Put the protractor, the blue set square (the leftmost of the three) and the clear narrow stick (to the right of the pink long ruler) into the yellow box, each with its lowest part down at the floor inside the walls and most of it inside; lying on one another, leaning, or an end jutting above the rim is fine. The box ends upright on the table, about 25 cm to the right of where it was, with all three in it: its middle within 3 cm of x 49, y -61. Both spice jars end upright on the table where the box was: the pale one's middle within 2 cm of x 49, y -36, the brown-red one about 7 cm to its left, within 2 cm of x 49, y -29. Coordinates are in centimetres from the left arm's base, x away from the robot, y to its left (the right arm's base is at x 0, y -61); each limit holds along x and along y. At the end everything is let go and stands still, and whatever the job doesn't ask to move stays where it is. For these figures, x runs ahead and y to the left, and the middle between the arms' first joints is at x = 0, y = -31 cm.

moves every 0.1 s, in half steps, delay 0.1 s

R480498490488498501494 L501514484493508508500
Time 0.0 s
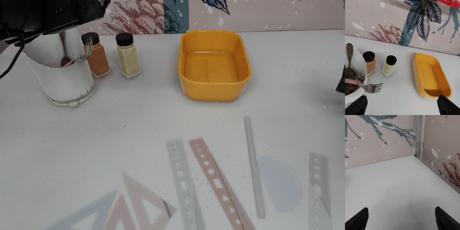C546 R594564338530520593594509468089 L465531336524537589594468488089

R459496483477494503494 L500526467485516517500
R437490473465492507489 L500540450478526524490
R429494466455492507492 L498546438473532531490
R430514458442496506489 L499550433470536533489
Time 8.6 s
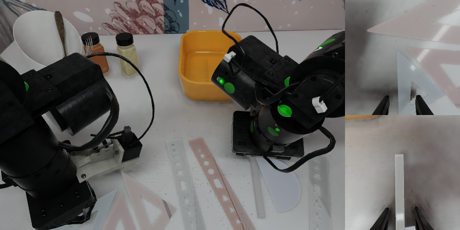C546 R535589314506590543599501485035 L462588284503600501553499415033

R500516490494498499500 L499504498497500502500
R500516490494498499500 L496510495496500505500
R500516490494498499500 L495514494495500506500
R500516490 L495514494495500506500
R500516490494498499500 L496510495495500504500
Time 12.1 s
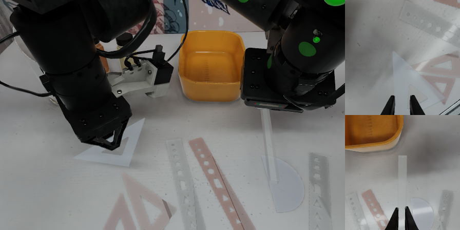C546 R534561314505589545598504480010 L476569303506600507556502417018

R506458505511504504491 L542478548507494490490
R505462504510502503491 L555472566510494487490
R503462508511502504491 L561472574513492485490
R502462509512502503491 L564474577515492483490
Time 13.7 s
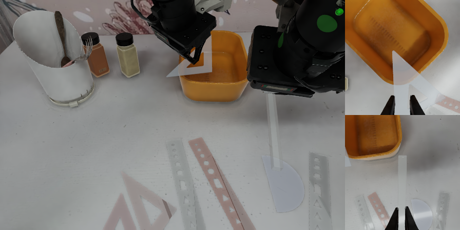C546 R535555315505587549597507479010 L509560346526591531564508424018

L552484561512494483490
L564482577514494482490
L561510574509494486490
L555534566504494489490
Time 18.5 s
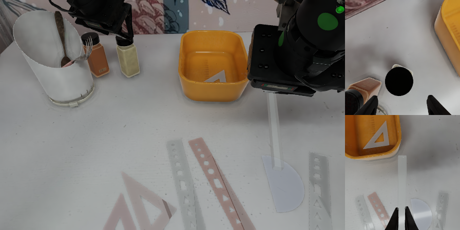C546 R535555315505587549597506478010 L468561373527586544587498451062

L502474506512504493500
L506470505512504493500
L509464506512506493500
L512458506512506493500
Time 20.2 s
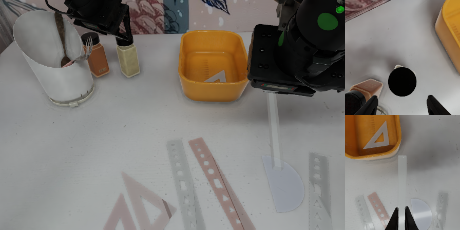C546 R535555315505587549597506478010 L467561374528584545587498450062

L507474502508502497500
L507476502508502497500
L507476502508502497500
L507476502508502497500
L506476501508502497500
L506476501508502497500
L506476501508502497500
L507478502506502495500
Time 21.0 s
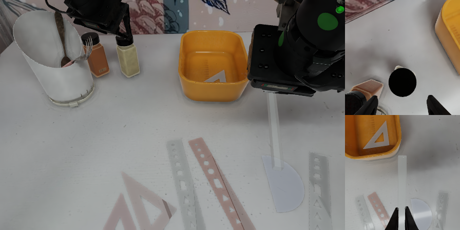C546 R535555315505587549597506478010 L468561374528584546587498450062

L507478502505502496500
L506482501505502496500
L506484501
L506484501
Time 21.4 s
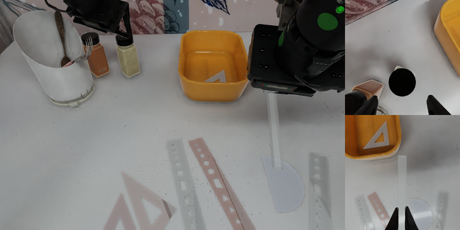C546 R535555315505587549597506478010 L468560374529584547587498450062

R495502529503500500491 L506484501
R490502560 L506484501
R491500557 L504486502
R491498570504500502491 L504490502
R487496572
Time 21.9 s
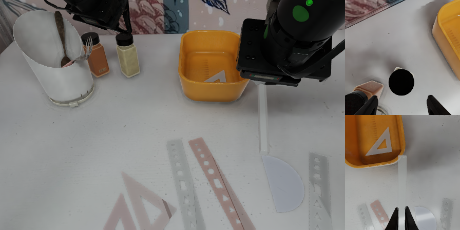C546 R533555321506586550597506477010 L468558374530583548586498449062

R485498582504498505491
R485502589
R484502588501498504491
R483500586501498504491
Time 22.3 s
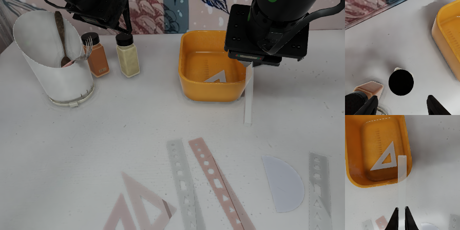C546 R531555334507585552597507476010 L468558374530582548586498449062

R481500587504498505491
R484502585
R485504582
R485504587501498504491
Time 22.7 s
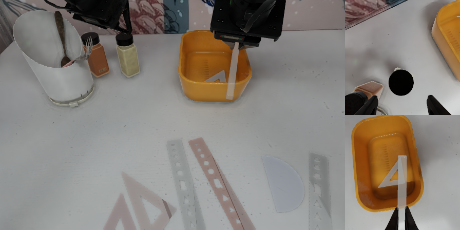C546 R528555348506584553597508475010 L468558374530582548586498449062

R487504585
R489506581500498503491
R491518577
R491528574496498501491
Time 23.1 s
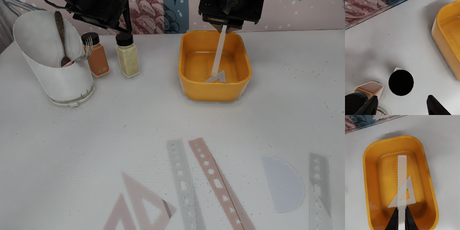C546 R525554363505582556596511475010 L468558374530582548586498449062

R492534572
R495548566494498499491
R498560560493498500491
R501550534493498500491
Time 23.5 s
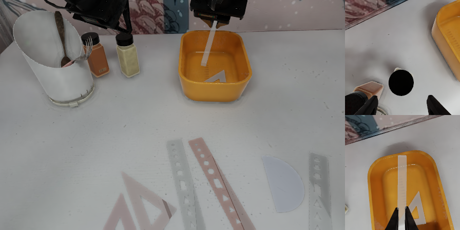C546 R522558376505582557596512474010 L468558374530582548586498449062

R502534516493496500491
R504546502488496497491
R502564503484496495491
R502592503477498493491
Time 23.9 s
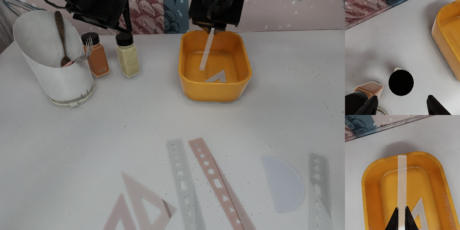C546 R522564380506583555596510474010 L468558374530582548586498449062

R506614498470498490491
R507592492475498494491
R510578490479498496491
R511566492482498496491
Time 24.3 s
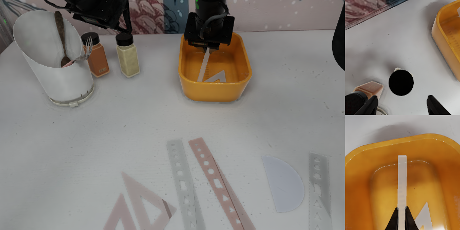C546 R521578380510588547596503474010 L468558374530582548586498449062

R510568497486498498491
R510578497487500500491
R511562494490500500491
R508542497494500502491
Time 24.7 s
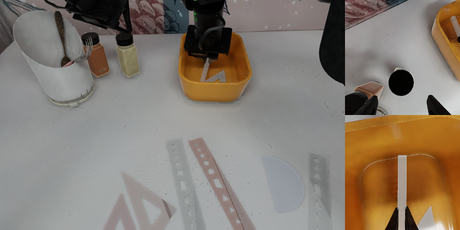C546 R522585380511590543596500474010 L468558374530582548586498449062

R507528500495500504518
R507524500495500504518
R508522497494500502515
R509522496493500500500
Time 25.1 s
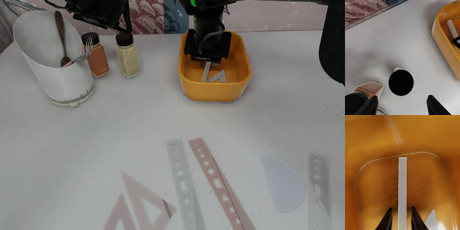C546 R521586380511589543596501474026 L468558374530582548586498449062

R509522496493500500500
R509522496493500500500
R510490493497500502500
R507458490501500504500
R506414485508500507500
R507370482512500509500
R515340481515496513500
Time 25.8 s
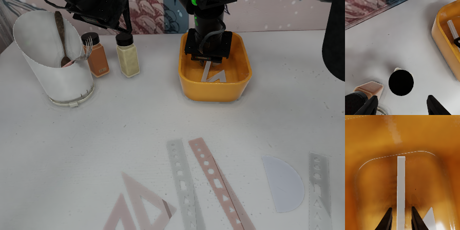C546 R522584379511589543596501474026 L468558374530582548586498449062

R523334477515494516500
R540380467497484520512
R551430458480474520512
R563484454466466518515
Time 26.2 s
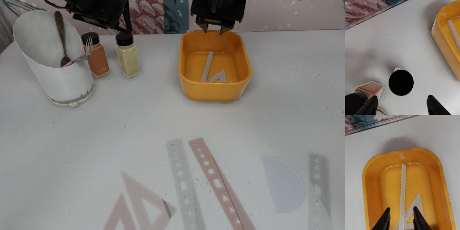C546 R524560377502586551597511478034 L468558374530582548586498449062

R564514452462464516509
R541516451468468514505
R522506453480474513500
R510496460491482512500
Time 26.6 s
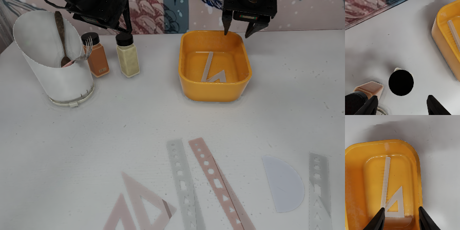C546 R536563374493593536598513485046 L468558374530582548586498449062

R507490467497486510500
R511484482503492510500
R510482490504494509500
R514486492506496508500
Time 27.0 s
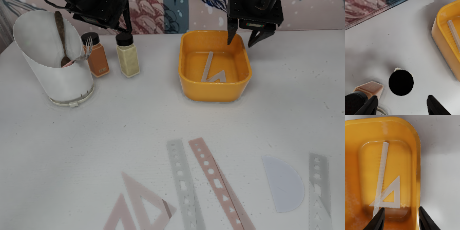C546 R536565368489594531599514490046 L468558374530582548586498449062

R515486493506496508500
R516486491505496506500
R512482496506496508500
R508478497506496508500
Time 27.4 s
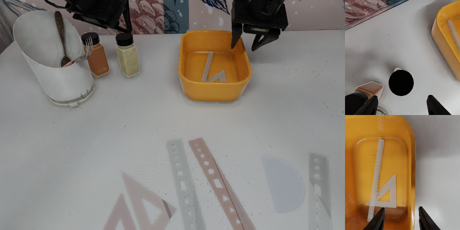C546 R539567367489594531599514491046 L468557374530582548586498449062

R503476498505498506500
R502476496503498508500
R502476496503498508500
R502476496503498508500
R502476496503498508500
R502476496503498508500
R502476496503498508500
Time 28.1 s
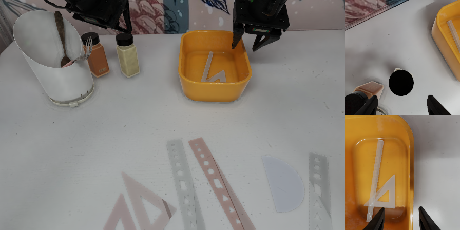C546 R539567367488594532598515491046 L468557374530582548586498449062

R503480498504498505500
R503488498
hold
R498506497
